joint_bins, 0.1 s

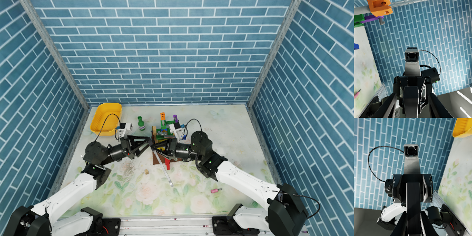R joints 43 72 47 21 -37 74, 223 35 313, 18 98 -5, 22 -9 -97, 18. L joints -22 64 31 46 50 -90, 249 67 318, 30 -94 15, -22 9 97, 45. Camera -126 -45 914, 64 -1 -77, -2 -100 0

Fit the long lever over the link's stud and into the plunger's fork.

128 128 128 128 128 128 0 127 129 129 128 127 128 125
